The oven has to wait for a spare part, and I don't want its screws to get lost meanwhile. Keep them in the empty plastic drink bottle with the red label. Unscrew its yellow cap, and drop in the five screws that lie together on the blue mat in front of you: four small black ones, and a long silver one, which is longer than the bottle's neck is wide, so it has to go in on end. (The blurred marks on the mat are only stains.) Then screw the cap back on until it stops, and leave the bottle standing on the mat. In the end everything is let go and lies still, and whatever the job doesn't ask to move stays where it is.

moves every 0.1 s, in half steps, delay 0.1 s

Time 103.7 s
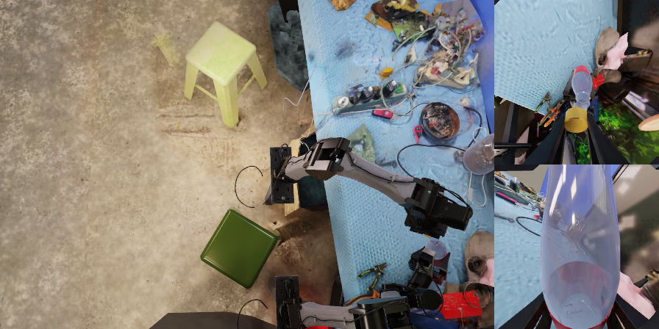C577 R656802241562508578568444452060 L634771253542584466578447467030

L526486476496496485500
L526478479496496483500
L527472484496498483500
L524472487496498483500
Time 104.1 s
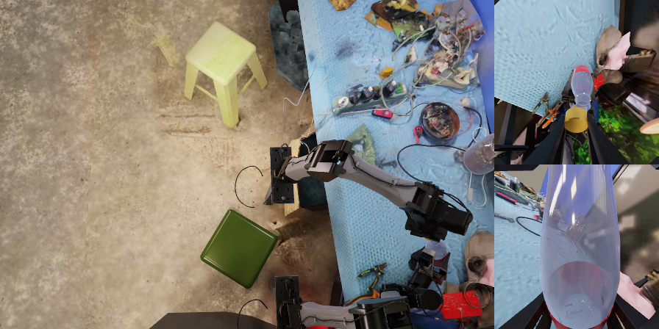C577 R656802241562508578568444452060 L635773251542584467579448468030

L523472489496498483500
L521472491496498483500
L521472491496498485500
L516476492495498486500
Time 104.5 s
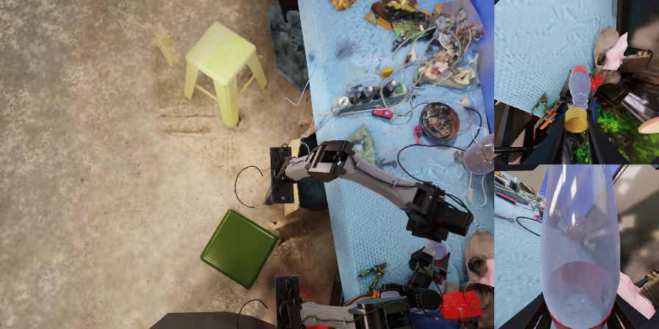C577 R656802241562508578568444452060 L636772250544583467578446468030

L512480495497498489500
L507482498498500491500
L502488499
L498492501
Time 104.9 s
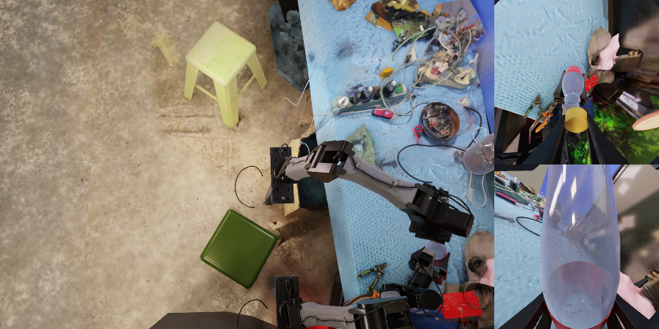C577 R656802241562508578568444452060 L638770249548581466576442469030

L496492501
L495494503
L495494503
L495494503
L495494503
L495496503
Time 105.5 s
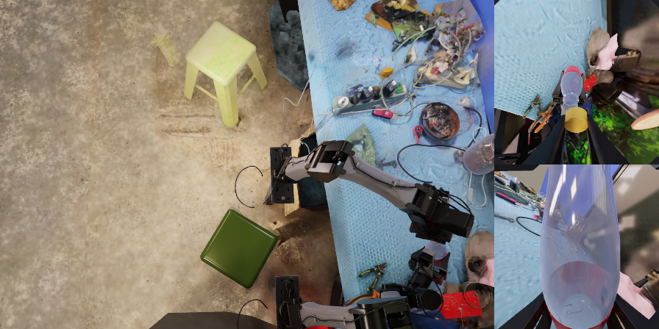C577 R656802241562508578568444452060 L638770249549580466575442470030

L496498501
L496502501
L498506501
L498506501
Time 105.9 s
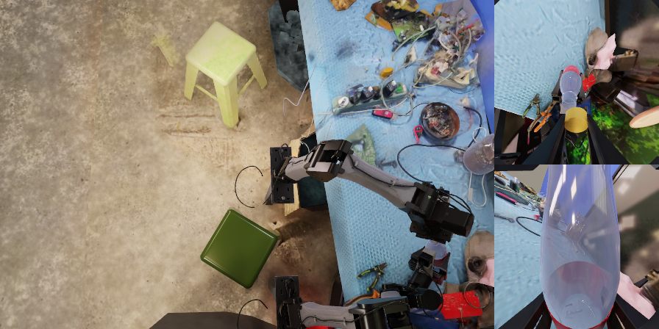C577 R656802241562508578568444452060 L638769249549580466575441470030

L498506501
L498506501
L498506501
L498506501
L498506501
L500522498501500504500
L503534497502500507500
L505532495502500507500
L510532492502500507500
L512538493502500507500
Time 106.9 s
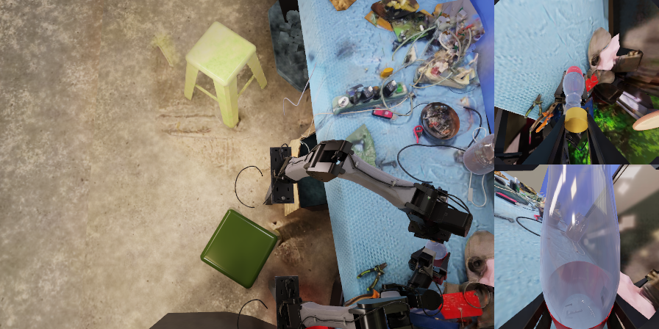C577 R656802241562508578568444452060 L637771250548581466576442469030

L512538493502500507500
L515542489502500507500
L517546488502500507500
L520548486502500507500
L520548484
L523548483
L522544485
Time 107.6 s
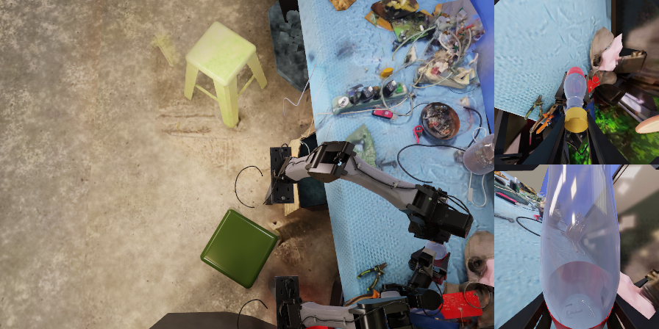C577 R656802241562508578568444452060 L638773249547582467576444469030

L518540486
L515536487
L515534489
L513534489
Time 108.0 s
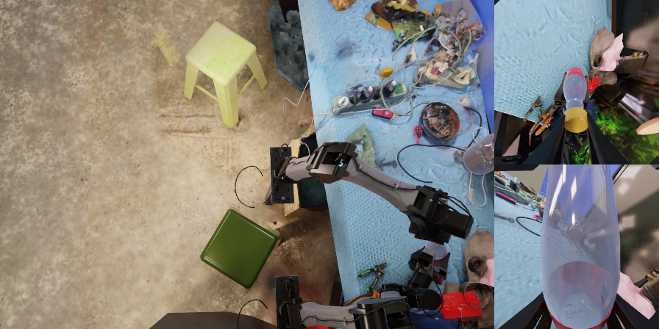C577 R656802241562508578568444452060 L639774249547582467576444469030

L513534489
L513532491
L512520495
R497496503 L504512499
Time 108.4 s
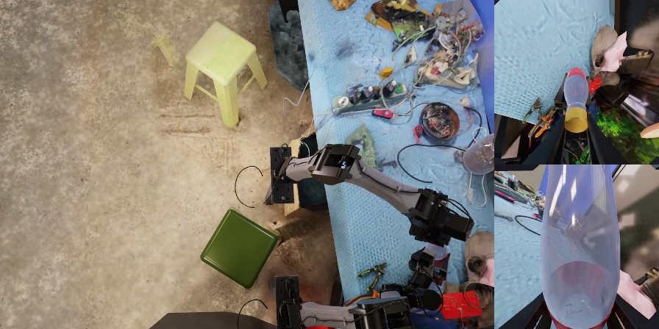C577 R656803241563509577568445451060 L640777247546582467577444468030

R497494503 L504510499
R497494503 L504510499
R497494505 L502510500
R495492505501496496500 L502508500
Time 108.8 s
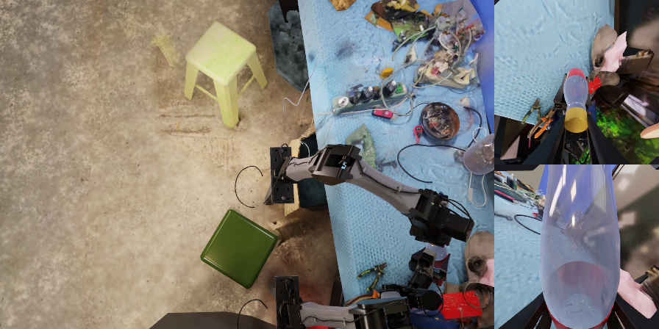C577 R656803240563510577568445451060 L641777247546582467577444468030

R495492505501496494500 L500508500
R494492507501496494500 L500508500
R495492505501496494500 L500508500522536487500
R495492505501496494500 L500508502544574470500
R495492505501496494500 L500508502564608456500
R497492505501496496500 L501508502574626448500
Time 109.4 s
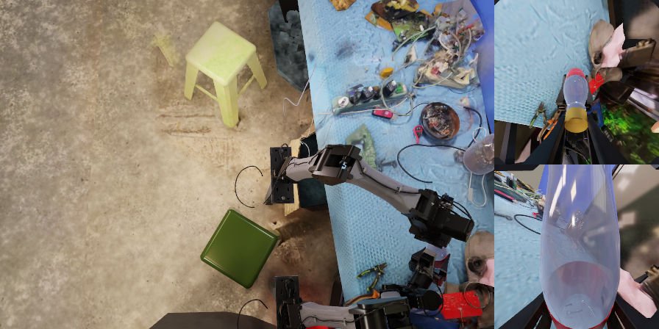C577 R656803240563509577568445451060 L640777247546582467566443451030

R495490505 L501504502579634445500
R495492505 L501504502582638444500
R494492507 L502504500574624450500
R494494507 L502504500564608456500
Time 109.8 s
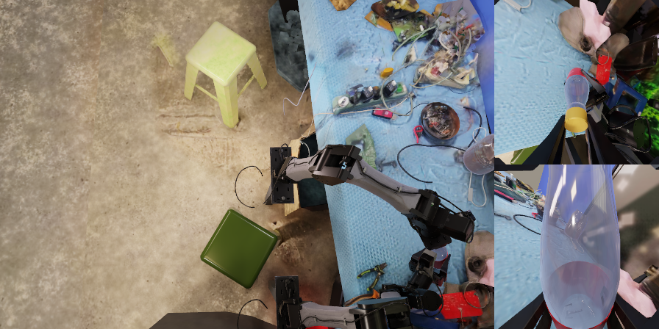C577 R656803240564509577567445451060 L640778247546582467501462407030

R496494507 L502504500555594462500
R497494505 L502500500550586465500
R499496504 L502500500547582466500
R499496504 L502500500547580466500
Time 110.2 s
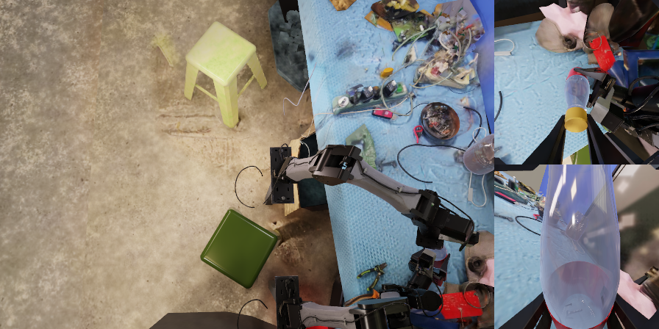C577 R656803241562508578568445451060 L640778247546583467457488411030

L504498501545578466500
L504496501545578466500
L504498501545578466500
L502498500545578466500
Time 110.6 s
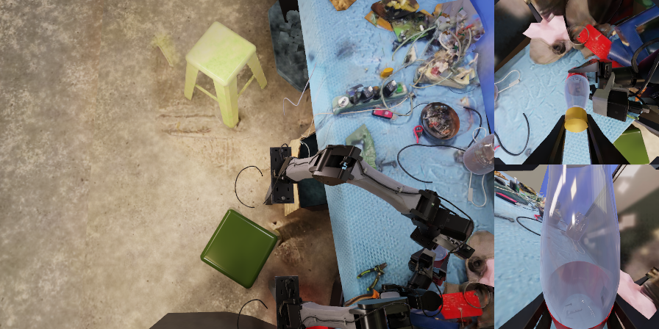C577 R656803241562508578568445452060 L640779247546583467428513432030

L502496500545578466500
R501498502 L504496501545578466500
R502496500 L502496500545578466500
R504496501 L502496500545578466500
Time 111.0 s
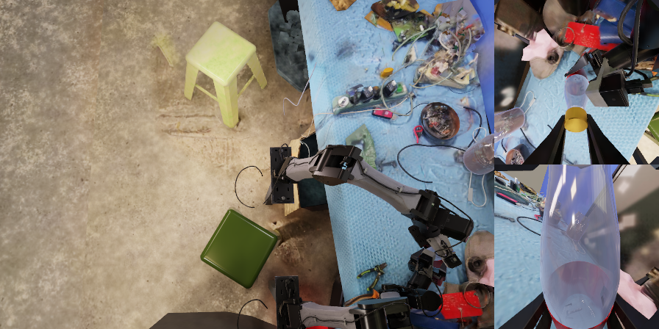C577 R656803241562508578568445452060 L640779247546583467413535465030

R504496501 L502496500545578468500
R504496501 L502496499545580466500
R504496501 L502496500545580466500
R504496501 L502496500547582466500
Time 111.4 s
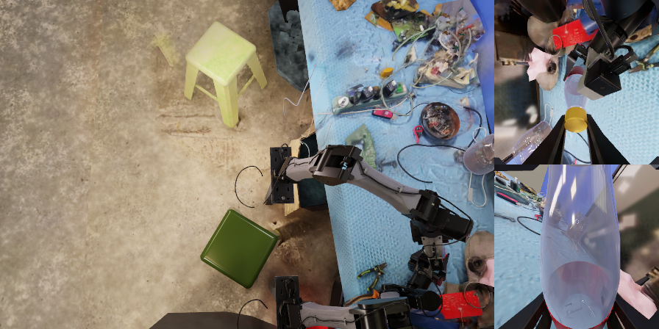C577 R656803240563508578567445451060 L640779247546582467413549501030

R501498504 L500500500500500500500
R499500506 L500500500500500500500
R497502505 L500500500498494501500
R499500504
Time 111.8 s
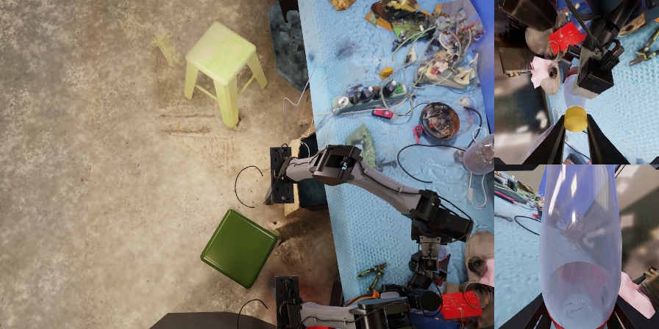C577 R656802240563508577567444451060 L640779247546582466415552509030

R499500504
R499500504 L500500500500498500530
R499500504 L502500500500498500530
L502496500498498500519
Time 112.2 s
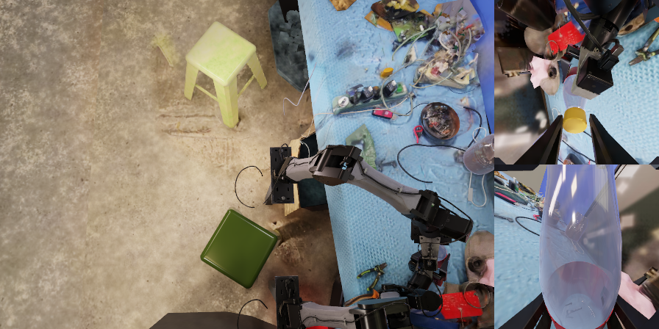C577 R654801243558506581569444455060 L641780247546583467415551510059

R516508485499512504500 L498488501
R525510471499518506500 L496482501
R525510471499518506500 L496480501
R523510475499516506500 L498482501
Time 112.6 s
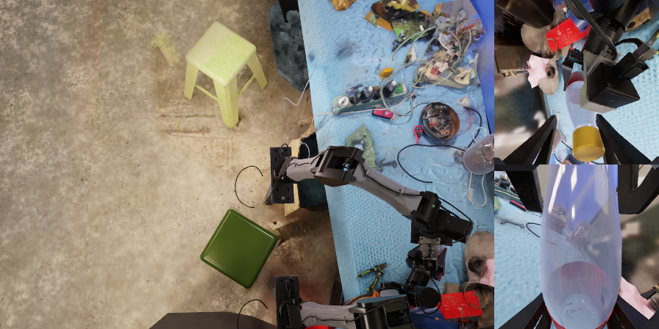C577 R653801245556505583570443456060 L641781247546583468414551509059

R522510478499514506500 L498482501
R517510481499512506500 L496482501
R513508487499508506500 L496482499
R506508493499504506500 L496482499
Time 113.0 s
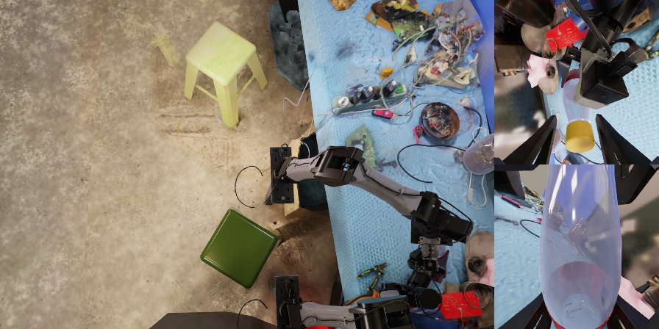C577 R655801243560506580568443453060 L641781247546583468414551509059

R502506499 L496484501
L496484501
L498490500
R498496501
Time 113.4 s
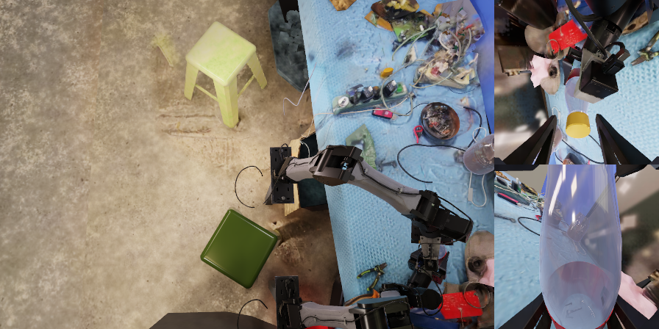C577 R656803242561508579569445452060 L640779247547582467415552508059

R498496501
R498496501
R498496501
R498496501
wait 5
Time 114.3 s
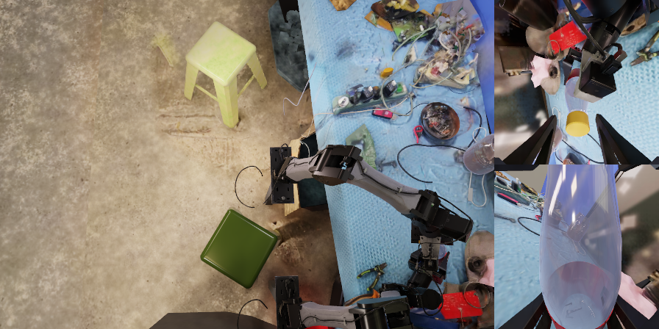C577 R656802242561508579568445453060 L640778247547582467415552508059

hold
L500504500
L500504500
L483482510502500500511
L466460521502500500511
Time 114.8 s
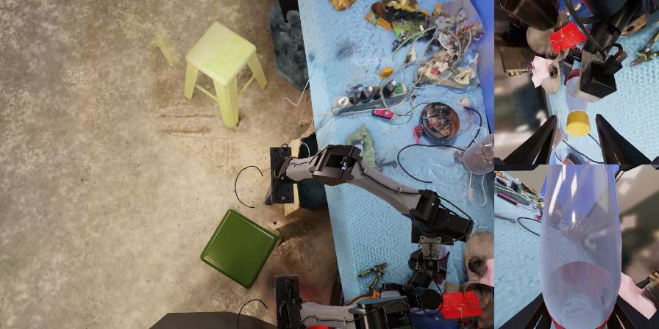C577 R656802242561508579568445452060 L640778247547582467415552508061

L461448526500500500505
L449428533
L440420537498502493500
L442432535
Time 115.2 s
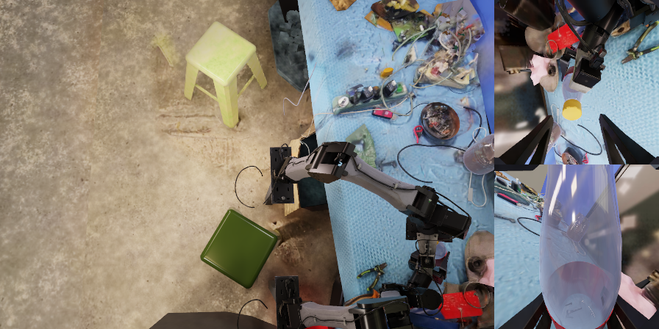C577 R656802242561508579568445452060 L634771250546582467415551508069

L435444538
L428464542
L430480541505500505500
L426482544507500506500
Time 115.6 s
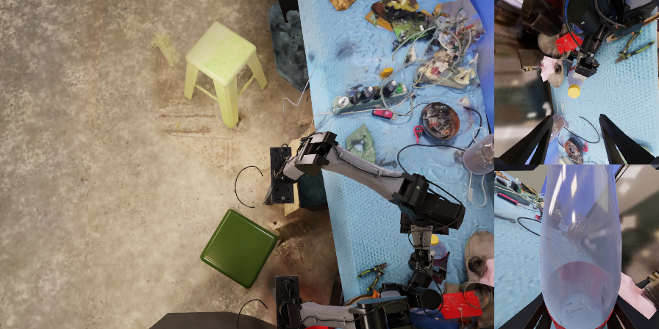C577 R656802242561508579568445452060 L625760255549580465416554507069

L422480543505502505500
L429486540505502505500
R492498508510506511500 L447498530505502505500
R484498517520510521500 L469510517505502505500
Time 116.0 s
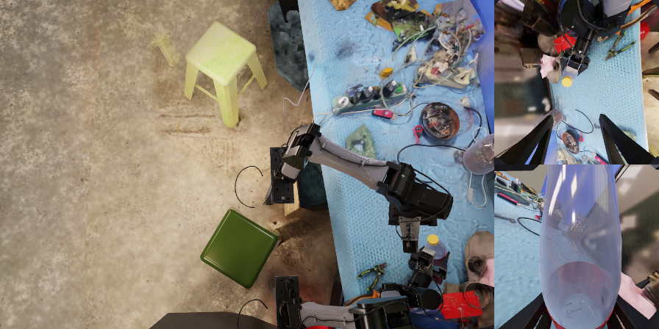C577 R656802242561508579568445452060 L616754260549580465417555507069

R478496523530514530500 L483522510507502506500
R476496529533516533500 L488522507505502505500
R476494533537518534500 L490520508505502505500
R478492530537520536500 L490520508505502503500
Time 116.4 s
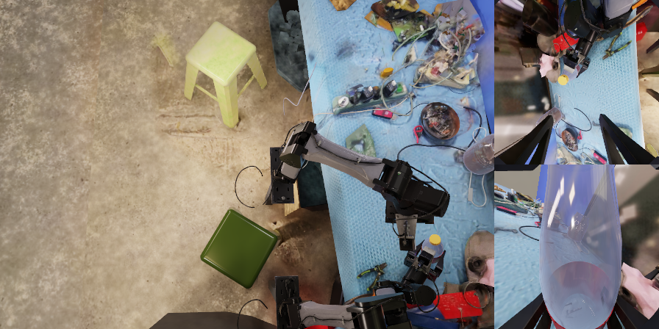C577 R652803245564509576573463443060 L615755260548581466416553508069

R481492526537522534500 L493514504
R485490521536522531500 L495504505
R488492516529520524500 L497494503
R491498510524516518500 L500494502
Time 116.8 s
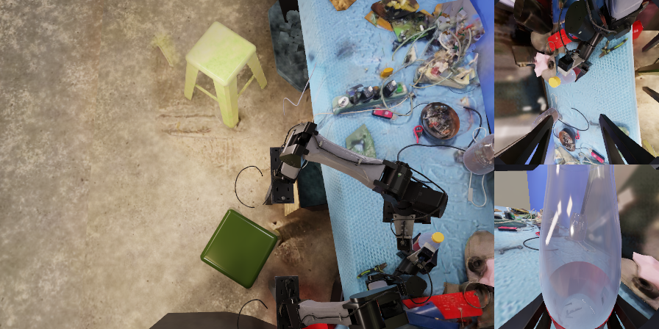C577 R648803249569509572572484433060 L614758261546582466415551509069

R494500507521514513500
R494504507518512511500
R491510510518510512500
R489516512516510512500
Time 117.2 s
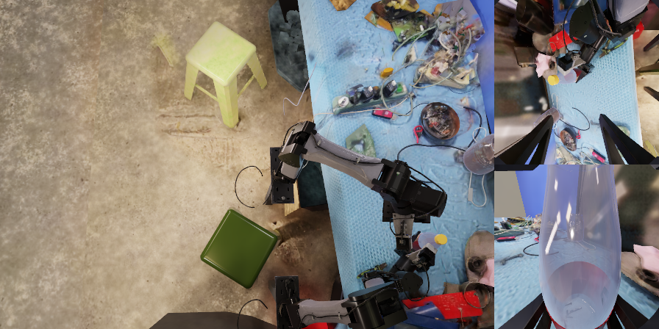C577 R648803250572508569570494428060 L614757261546582466415552509069

R489516510512508509500
R492516506509506506500
R495516503505506505500
R495518503503504503500
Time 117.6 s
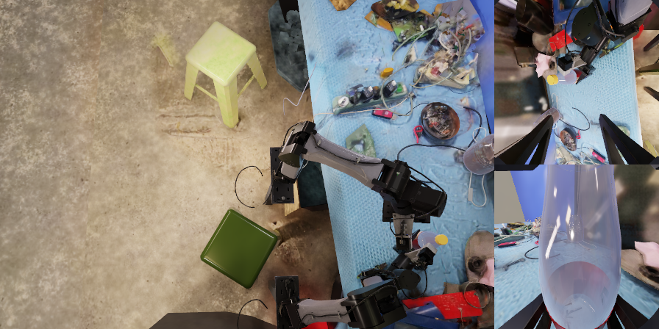C577 R647803251573508568568498427060 L614757261546582466415552509069

R495518505
R493518504
R495520505
R495522503
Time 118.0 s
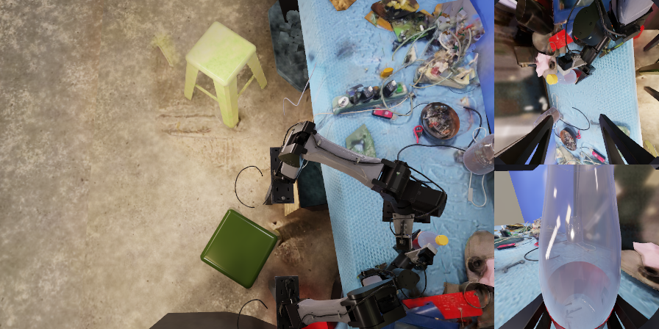C577 R647802251574506567568499426060 L614757261547582466415552509069

R498520500
R498512500
hold
hold
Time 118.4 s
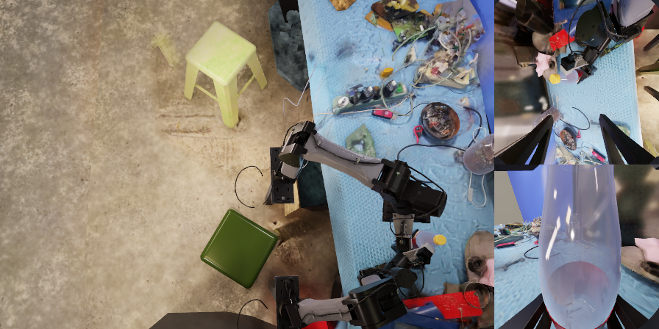C577 R647805251574507567567500426060 L614757261547582467415552509069

R500508500500500502500
R500514500
R500518502499500504500
R498518501499500506500
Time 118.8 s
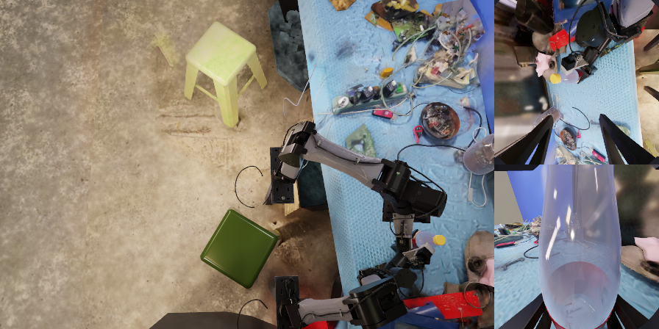C577 R647806251574508567567500426060 L614757261547582467415552509069

R498516501
R500510500
R500510500
R500506500
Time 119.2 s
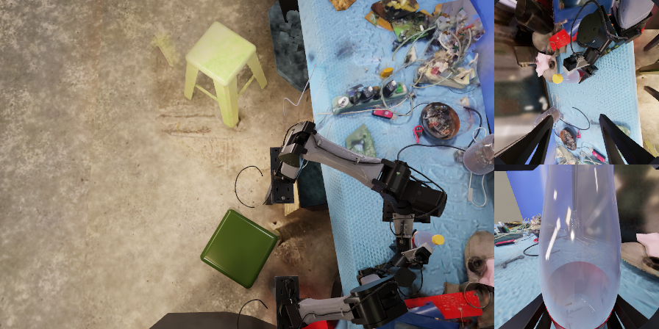C577 R646808251574510567567501426060 L614757261547582467415552509069

hold
hold
R500502500500500502514
R500500500500500502508
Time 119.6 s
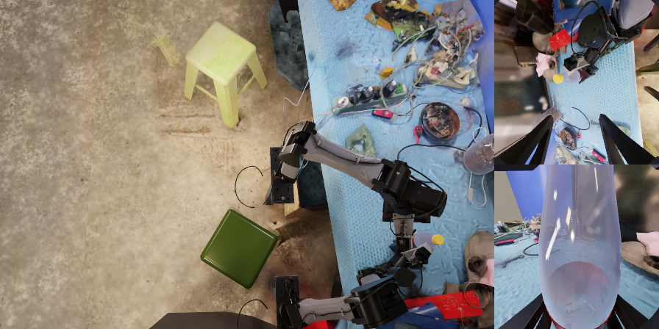C577 R646808251574509567567501426064 L614757261547582467415552509069

hold
R500506500
R500508500
R500506500
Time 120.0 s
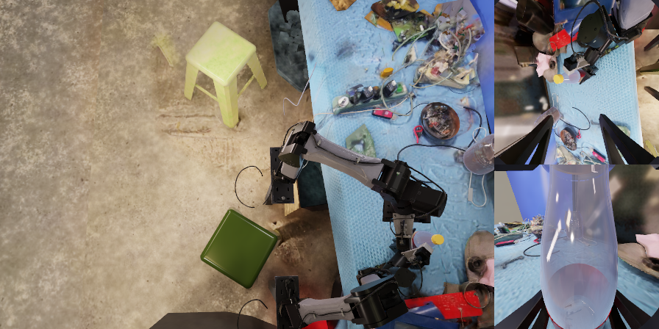C577 R646808251574509567567501426068 L614757261547582467415552509069

R500506500
R500508500
R500506500
R500506500
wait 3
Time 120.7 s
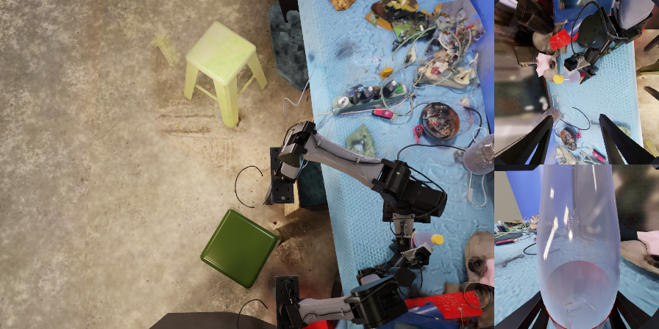C577 R646809251574511567567502426068 L614757261547582467415552509069

R500496500
R500494500
R500494500
R500494500
R500494500
R500494500
R500494500
R500494500
R500494500
R500494500
R500496500
R500496500
hold
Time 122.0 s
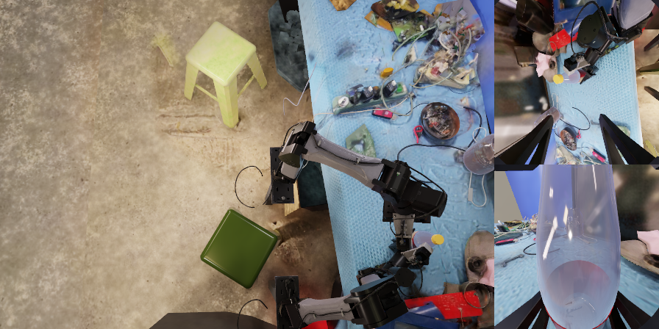C577 R646809251574511567567502426068 L614757261547582467415552509069

hold
R500498500500500498524
R500498500500500500524
R500498500500500500514
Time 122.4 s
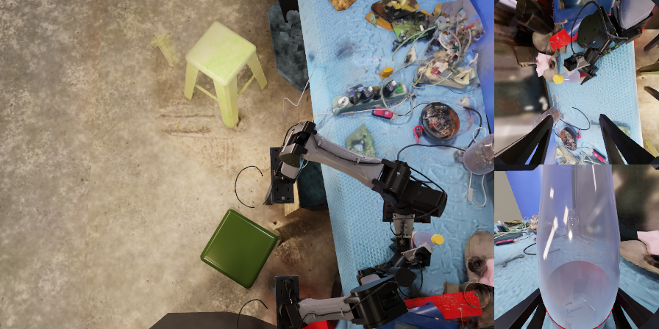C577 R646809251574511567567502426091 L614757261547582467415552509069

hold
hold
hold
R478496480
R458488461
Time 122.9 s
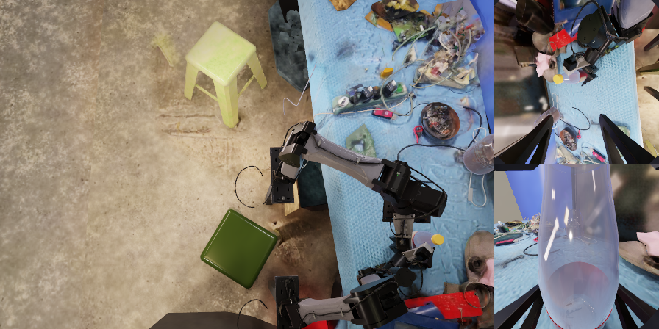C577 R646808251574511567567502426092 L614757261547582467415552509069

R462488462
R463468456499498498500
R460458453497496497500
R463466464496496499500
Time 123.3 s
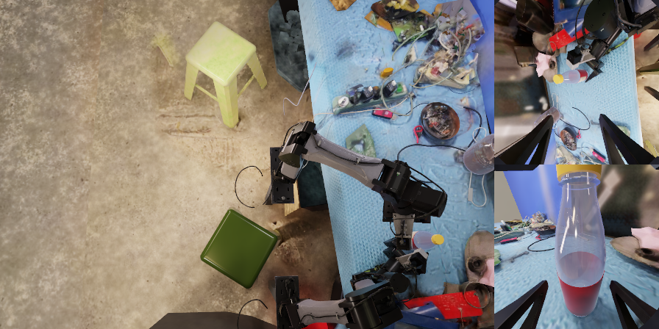C577 R639805244575513565565503424092 L614757261547582467415552509069

R462464468493494504500
R458474469488492514500
R454466462485494519500
R457456465483494521500
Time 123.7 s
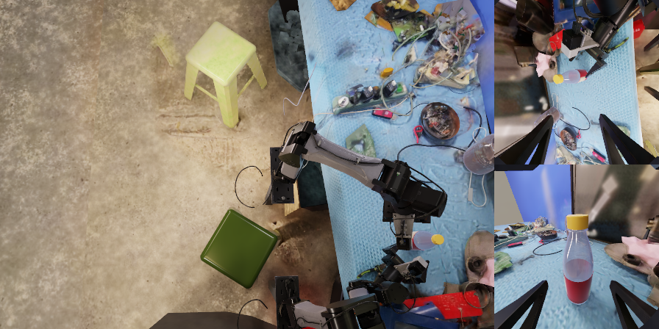C577 R634794240576512564565501424092 L614757261547582467415552509069

R470490480485492521500
R480534491488492524500
R492558498490492524500
R496550499493494519500
